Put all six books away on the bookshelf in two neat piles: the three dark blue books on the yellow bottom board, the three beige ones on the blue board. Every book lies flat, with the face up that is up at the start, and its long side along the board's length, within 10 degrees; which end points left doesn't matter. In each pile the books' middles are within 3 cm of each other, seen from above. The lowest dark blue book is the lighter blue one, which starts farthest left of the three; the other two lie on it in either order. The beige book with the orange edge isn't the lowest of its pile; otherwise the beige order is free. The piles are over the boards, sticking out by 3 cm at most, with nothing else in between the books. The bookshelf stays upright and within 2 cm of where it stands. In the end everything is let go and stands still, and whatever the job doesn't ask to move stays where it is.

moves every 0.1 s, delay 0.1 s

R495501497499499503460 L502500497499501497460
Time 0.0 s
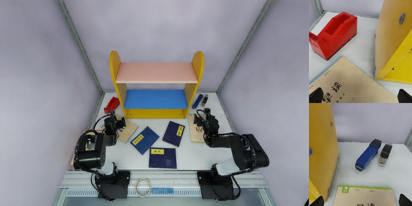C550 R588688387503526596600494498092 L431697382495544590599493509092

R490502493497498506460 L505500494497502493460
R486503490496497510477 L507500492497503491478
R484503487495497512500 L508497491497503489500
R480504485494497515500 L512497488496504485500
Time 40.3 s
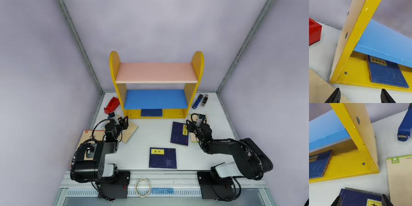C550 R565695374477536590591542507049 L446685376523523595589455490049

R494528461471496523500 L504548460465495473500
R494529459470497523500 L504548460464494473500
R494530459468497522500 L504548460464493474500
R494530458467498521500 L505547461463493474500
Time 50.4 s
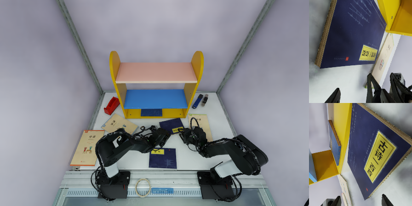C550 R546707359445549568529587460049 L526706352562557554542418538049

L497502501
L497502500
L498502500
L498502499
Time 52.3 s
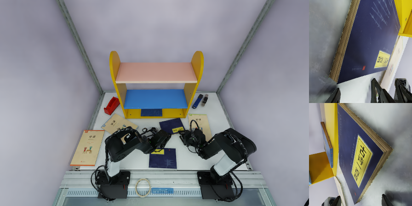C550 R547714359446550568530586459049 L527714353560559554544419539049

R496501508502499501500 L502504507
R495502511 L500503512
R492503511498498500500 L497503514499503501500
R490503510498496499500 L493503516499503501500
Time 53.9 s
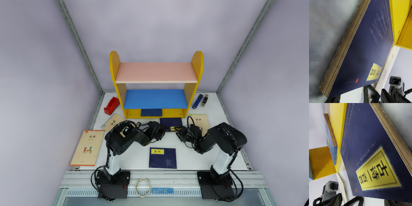C550 R541713365439547564531588465056 L523714365567557548541418539049

R498498497 L495475534506495504500
R498499498 L497468536508494503500
R498498500 L498459537510493501500
R498498503 L498451537512493499500
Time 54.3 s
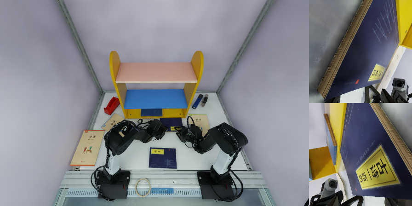C550 R541713365440547564531588465057 L523715365565563543546423544049

R498499508499499500500 L498445537513493498500
R498499512498499500500 L497440536515494497500
R497499515 L497440536516494496500
R498500517 L497443536516493495500
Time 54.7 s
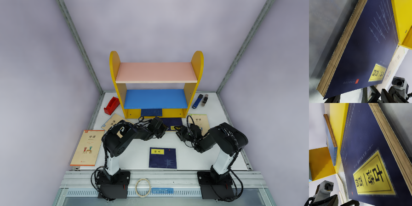C550 R541713367440547564532588465057 L523711366563566541548425546049

R499502513498499499500 L497450536516493495500
R500505509497499499500 L497456535515493495500
R500504505 L496472528514493497500
R499503503 L495485520513494498500
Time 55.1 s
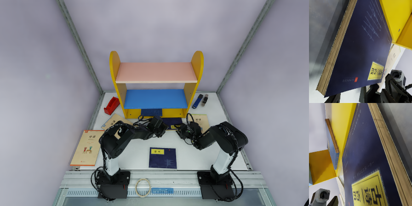C550 R541712371441548564532587464057 L523708366563565541548425545049

R498502503 L494494516513493499500
R498501503 L494500508513494499500
R498500504 L495503502511494499500
R498500504 L497503499508496499500
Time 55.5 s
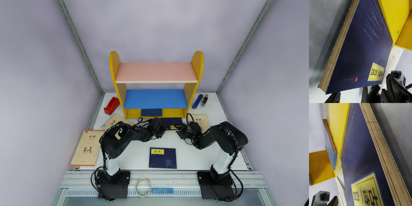C550 R541713370441550563532587463057 L522710365562563547547422542049

R498500504 L500496497506497498500
R498500503 L505489495505498497500
R500500502 L506486493504499496500
L506484494504499496500
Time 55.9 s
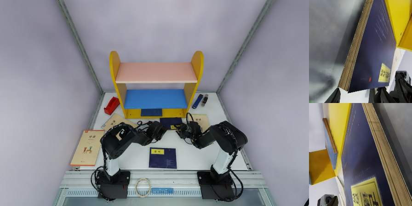C550 R541713371440549563532587463057 L521712363560562551547422541049

L506481496504499495500
L506478497504499495500
L506478497504500495500
L506479496504500495500
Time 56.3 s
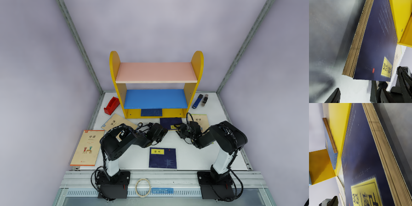C550 R540713371439549562532587463057 L521712360560561551546421540049

L505482497504500496500
L504483499503499496500
L503484502503499496500
L503484503503499496500
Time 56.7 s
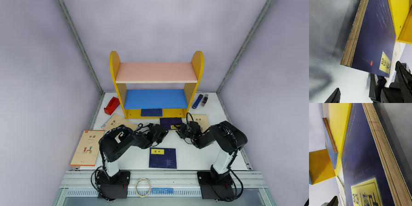C550 R540713371439549562532587463057 L522711358561561551546421540049

L503484503503500496500
L503484503503500496500
L503486502503500497500
L502492501
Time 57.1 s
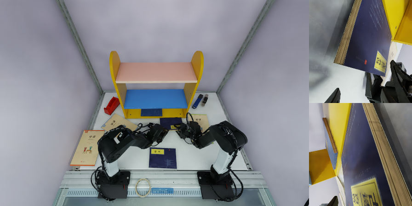C550 R540713371439549562532587463057 L522708359562559553544419538049

L501497501
L500501500
hold
R500494497501501508468 L496501490498503502500
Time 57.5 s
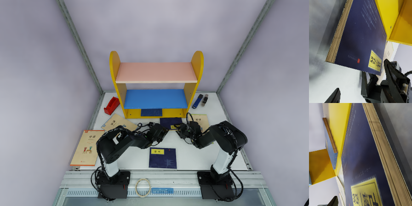C550 R540713371439549562532587463057 L523707359562557554543418537049

R501488493502502516468 L491501480496506503500
R502482493503503522460 L485500467496508504500
R502483492502502523471 L483500459496509504500
R504494490497502520484 L483503454496509505500
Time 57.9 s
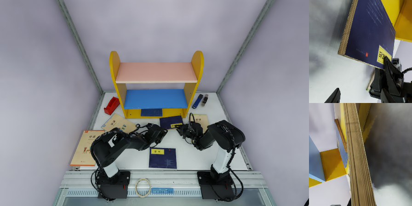C550 R541708372435537566519593467015 L519705354563558552544419537049

R507505486493503517487 L482505454496508506500
R505503487493502515487 L483506460496507506500
R504499488495502510487 L483508461496506507500
R503496488496501505490 L482509460496505507500
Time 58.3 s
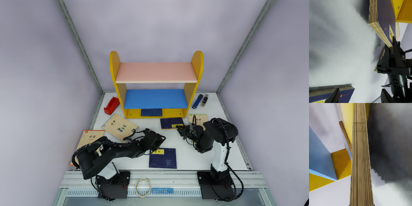C550 R543709371432529567504593464013 L515703341566560545549420535049

R502495488497501503490 L481510458496504507500
R501489489499501503490 L479511458497502507500
R500484491501501503490 L478512459497501507500
R498480492502500504490 L478513462497501508500
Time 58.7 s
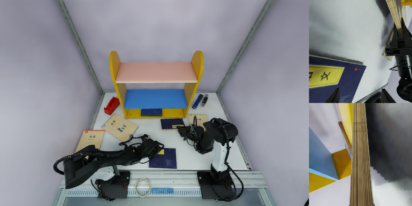C550 R543709370432530567503592462013 L511703326568562540553421532049

R497474490505500504490 L478513463497501507500
R496469488508500504490 L479513463497501507500
R495467486510500504490 L479514464498501507500
R494464486511499504490 L481516464498503507500
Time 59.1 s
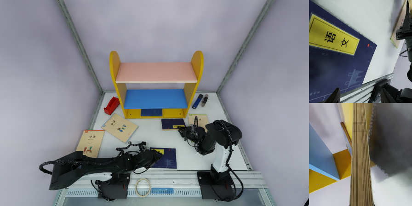C550 R544707368433529569503593463013 L508703312570563535556422529049

R494461487512500504490 L482518464499504507500
R495459489513500504490 L483519466499505507500
R489455496516500505490 L487514480499503506500
R484453503517500505490 L492508494500500504500
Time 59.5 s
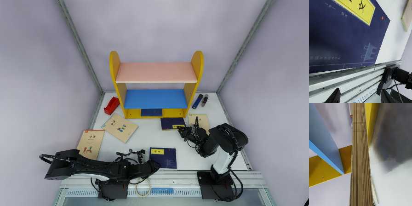C550 R542699365433524570502595470013 L505705298572564527560424524049

R479464512515500504490 L494506502501498503500
R475470522514500504490 L495506503501498504500
R472480528511501504490 L495506503501498504500
R470491528508501503490 L495506502500499504500
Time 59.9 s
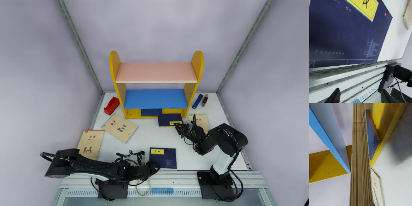C550 R536694369432517571501598478013 L505706298572564527560424524049

R476490519507501503490 L495506502500499504500
R474487519506501504490 L495506502500499504500
R472487521506501504490 L496505502500499503500
R465491525505500503490 L497504501
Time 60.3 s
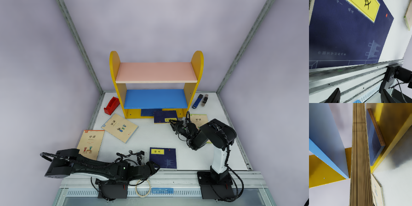C550 R527696378433516572502598480013 L504706298571565527561424524049

R475492516504500503490 L499502501
R476493515502500503490
R473492517502500503490
R465491523503500503490
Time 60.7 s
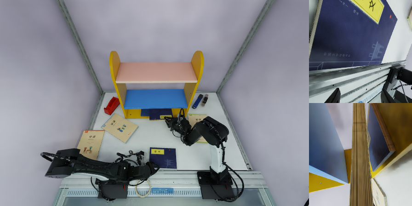C550 R519698385433515572502598481013 L503707298569567527562426525049

R472490516503499504490
R473491515503499504490
R472492518502500504490
R469491520503500504490
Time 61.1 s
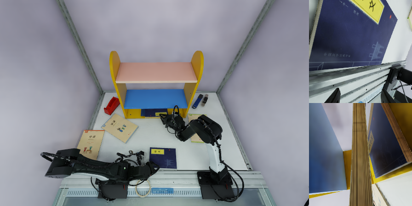C550 R510699392432515572503598482013 L503707298569567527562426525049

R470492521503499505490
R475496521502498505490
R484504520501499503490
R491507516499499502490
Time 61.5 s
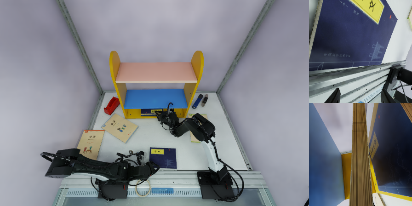C550 R501701401432514572502599483013 L503707298569567527562426525049

R495503506497498497490
R497495502496498492490
R497495498494498487523
R498501494491499483523
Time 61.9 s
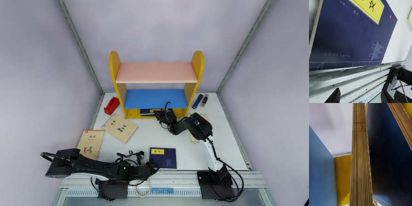C550 R500705404432519571507598480015 L503707298569567527562426525049

R497504492490499482519
R496498493492499484500
R499490487497499490500
R503492477499499495500
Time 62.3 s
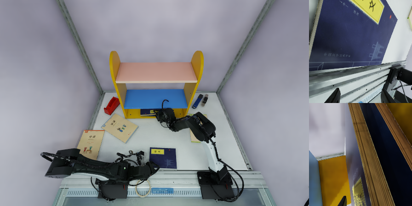C550 R500708404436537568523593471036 L503707298569567527562426525049

R507490466
R510488459
R510486462501500501514
R508481468502500503514
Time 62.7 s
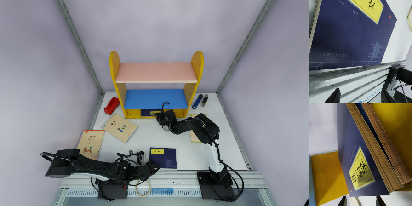C550 R503710395438543566529590468039 L503707298569567527562426525049

R510477469503500504508
R513478464503500504500
R512481457500496502500
R509483454497492500500
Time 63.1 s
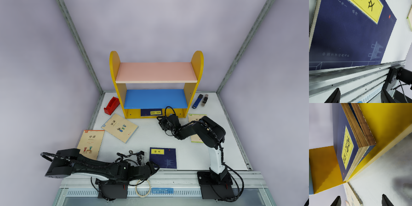C550 R508709384438545565531589468050 L503707298569567527562425525049

R506485457496491499500
R505488453496491498500
R506495448495492496500
R508499446495493496500
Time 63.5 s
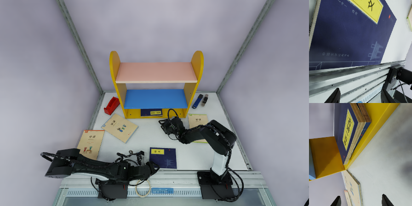C550 R511705373436547560534588468050 L503707298569567527562425525049

R509500447495494496500
R510500449496494496500
R510501449496495496500
R511501450496496496500
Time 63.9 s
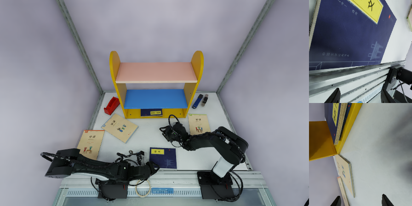C550 R513704357433552553541585467050 L503707298569567527562425525049

R511503450496497496500
R512504451495498496500
R514506451495499495500
R515507452494500495500
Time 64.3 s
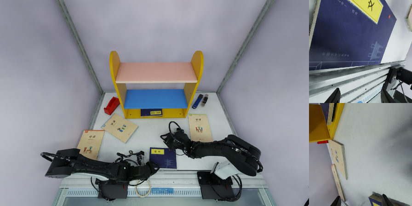C550 R514704342432556548546583469050 L504707298569567527562425525049

R516509453495500495500
R517510454495500495500
R517511454495500494500
R516509458495501495500
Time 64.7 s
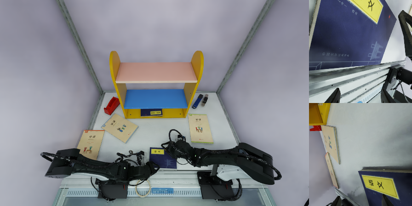C550 R515703327431559542551581471050 L504707298569567527562425525049

R514509458495500495500
R515511458495500494500
R515512460496500494500
R515512474496502495500
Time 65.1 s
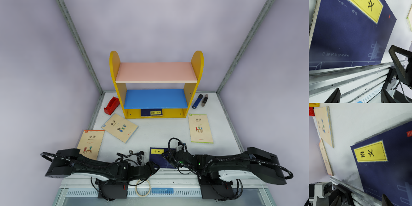C550 R515703312430562536555579473050 L504707298569567527562425525049

R515513481497502495500
R514514483497501495500
R512512481497499496500
R510511482497499497500
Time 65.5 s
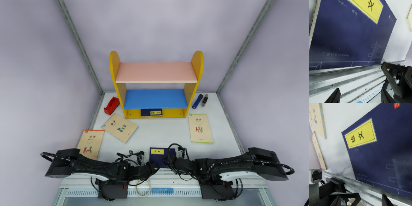C550 R516705304431565532559576473050 L504707298569567527562425525049

R510509486498500498500
R510509489498500498500
R510509491
R510509492498500497500
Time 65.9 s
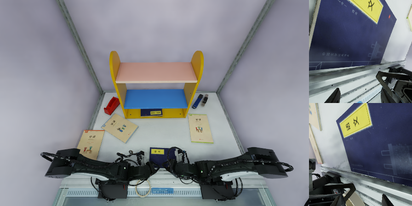C550 R516705300431566529561575474050 L504707298569567527562425525049

R510509491498500497500
R510509491498500497500
R509508493
R509507496
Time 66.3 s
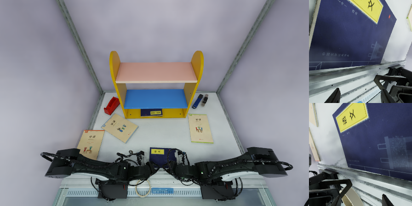C550 R516706297431568527563574475050 L504707298569567527562425525049

R509506499
R509506499
R508506499
R508506499
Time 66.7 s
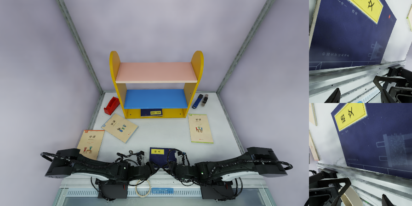C550 R516706296432568526563573475050 L504707298569567527562425525049

R508506500
R506504501
R503501500
hold
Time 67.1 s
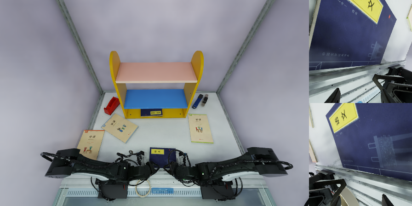C550 R518708296433569527564572473050 L504707298569567527562425525049

hold
hold
hold
R498507500500499501500 L502506500500501499500
R496513500500499502500 L504512500500501497500
